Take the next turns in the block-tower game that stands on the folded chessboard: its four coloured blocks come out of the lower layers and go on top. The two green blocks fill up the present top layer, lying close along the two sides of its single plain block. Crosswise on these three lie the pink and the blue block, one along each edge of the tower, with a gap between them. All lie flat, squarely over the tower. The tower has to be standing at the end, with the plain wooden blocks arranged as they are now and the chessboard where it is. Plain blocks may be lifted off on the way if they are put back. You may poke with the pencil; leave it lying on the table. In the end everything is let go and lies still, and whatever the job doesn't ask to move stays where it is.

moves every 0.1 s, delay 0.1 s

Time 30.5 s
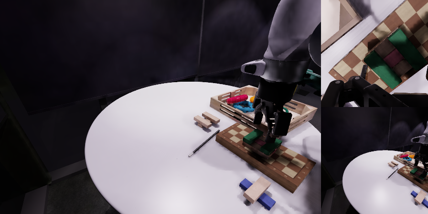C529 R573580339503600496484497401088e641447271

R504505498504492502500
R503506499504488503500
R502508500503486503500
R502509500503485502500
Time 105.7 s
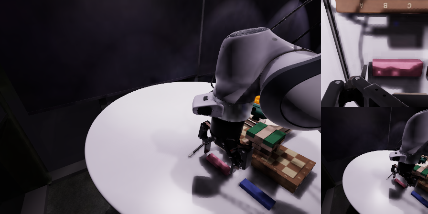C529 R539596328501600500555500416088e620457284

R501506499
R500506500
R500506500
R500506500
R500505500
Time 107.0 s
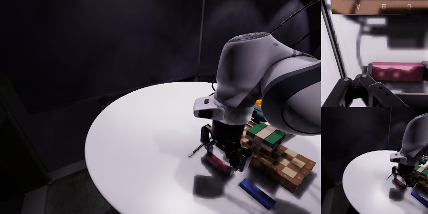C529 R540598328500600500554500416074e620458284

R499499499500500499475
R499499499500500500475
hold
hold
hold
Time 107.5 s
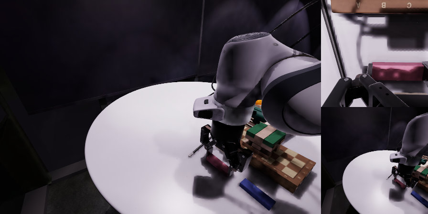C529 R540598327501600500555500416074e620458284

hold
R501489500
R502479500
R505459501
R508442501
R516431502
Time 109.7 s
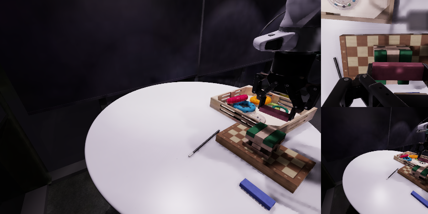C529 R579564342504600500553498415074e649445262

R502522498500498503490
R501517499500498503490
R500515500500498502490
R500513501500498502490
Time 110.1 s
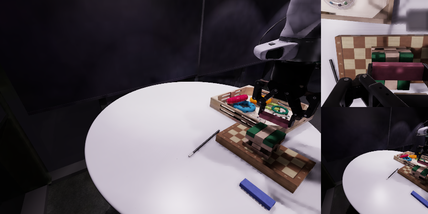C529 R579569341503600500553498415074e648445263

R500513501501498502490
R500514501501498503490
R501515501501498502490
R501514501
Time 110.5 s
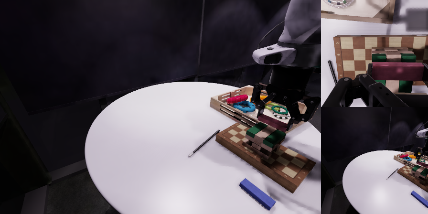C529 R579572341503600500553499415074e647445265

R501511501
R501508502
R501505502
R501504502
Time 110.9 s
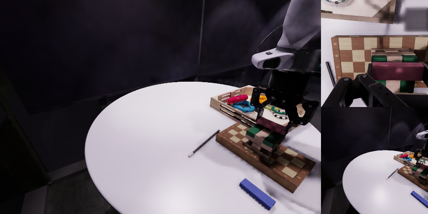C529 R579574341503600500553498416074e646446266

R501503502
R501503502
R502503501
R501503500
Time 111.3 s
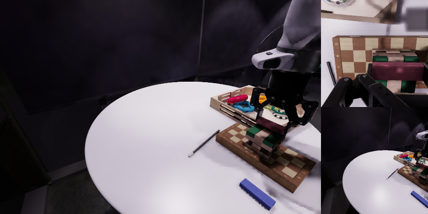C529 R579574341502600500554499416074e646446266

hold
hold
hold
hold
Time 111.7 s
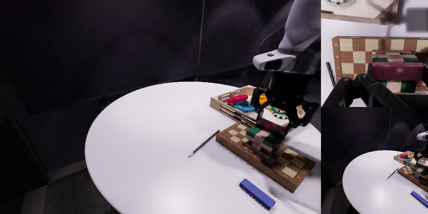C529 R580575341502600501555500417074e646446266

hold
hold
hold
R501499501
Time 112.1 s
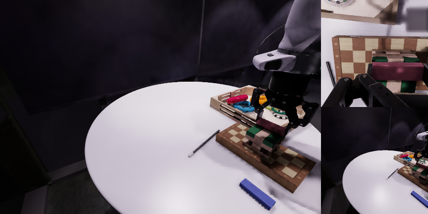C529 R579575341501600501555500416074e646446266

R502500501
R502500501
hold
hold
hold
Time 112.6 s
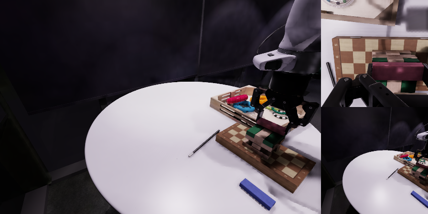C529 R580575341501600501555500416074e646446266

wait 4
R500500500500501500514
R500500500500501500514
R500499500500501500514
R500499500500500500506
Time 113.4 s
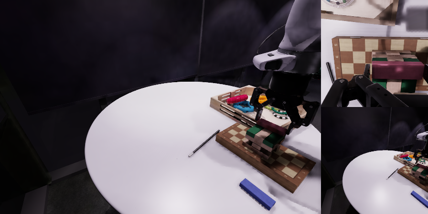C529 R580575341501600501555500416085e646446266

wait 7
R500489500
R500479500
R492476488
R484476475
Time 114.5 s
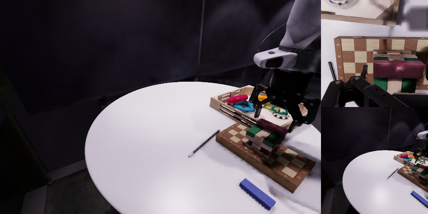C529 R580573342500600502555501416088e647445264

R477478463
R481485467
R481492464
R482498462
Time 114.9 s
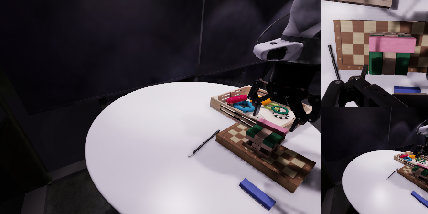C529 R573568335499600502556502417088e649445260

R480501457498502498500
R485502464
R485506465
R484511464
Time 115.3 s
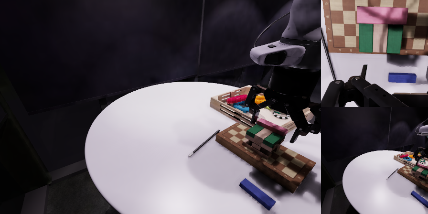C529 R567568325500600501556501417088e648445258

R481516461
R483514469
R483522472
R482530475
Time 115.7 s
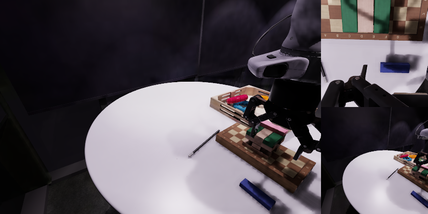C529 R562571315501600500556500417088e647445257

R481538474
R484533479
R487534484
R490532490
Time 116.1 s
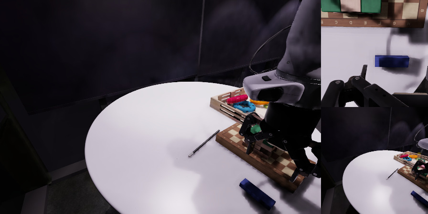C529 R558579308500600499555499417088e643446260

R492532492
R493530493
R493526493
R494522494
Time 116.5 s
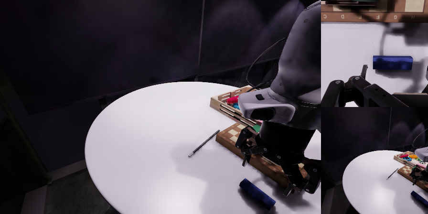C529 R557587306500600499555499416088e638447265

R494518494
R495513495
R495512496
R496512497
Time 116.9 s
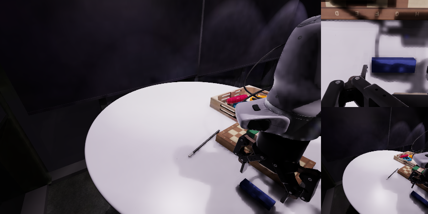C529 R556591306501600499555499416088e635448267

R496513497
R496514497
R497512497
R497509497
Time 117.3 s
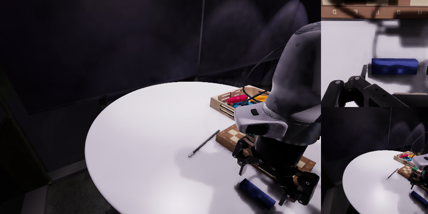C529 R556593305501600499555499416088e634448269

R497506498
R497505498
R497504498
R497504498
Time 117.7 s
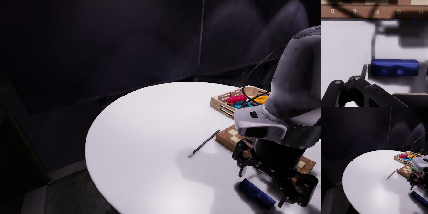C529 R556594305501600500555499416088e633449270

R497503498
R498502499
hold
hold
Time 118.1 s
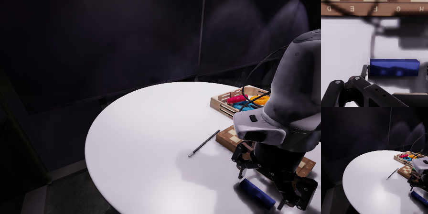C529 R556595305501600500555499416088e632449270

R499499501
R499499501
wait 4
R501504500
R501508500
R501509501
R500508501
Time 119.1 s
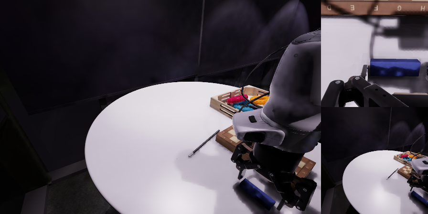C529 R555596304501600500555499416088e631449271

R499505502
R499503503
R500501503
R500500503
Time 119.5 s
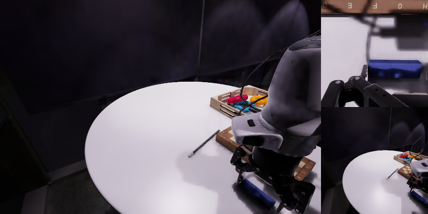C529 R555598304502600500555499416088e630450272

R500500503
R501500503
R501501503
R501501502
hold
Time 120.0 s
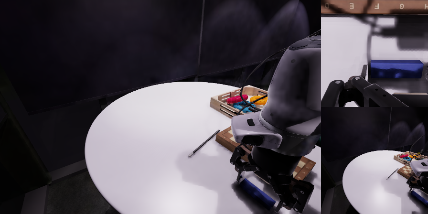C529 R555598305501600500555499416088e630450272

hold
R501500500500499500461
R501500500500499500461
R501500500500499500464
